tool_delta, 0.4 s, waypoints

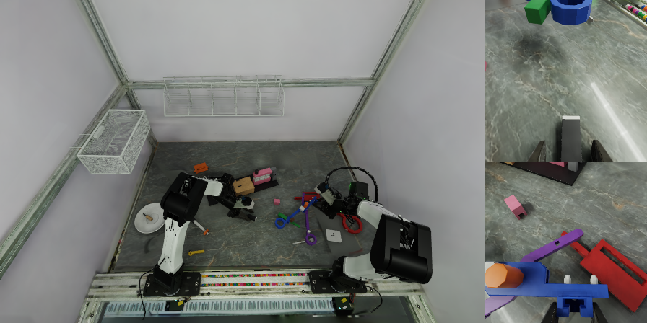R 345 801 419, -52 70 49, 69 2 72, 26. L 40 854 384, 80 50 -33, -37 0 -93, 38. Camera 871, 1 77 64, 100 -1 0

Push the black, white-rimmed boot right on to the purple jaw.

R500500500500500500488 L499503504500500500501
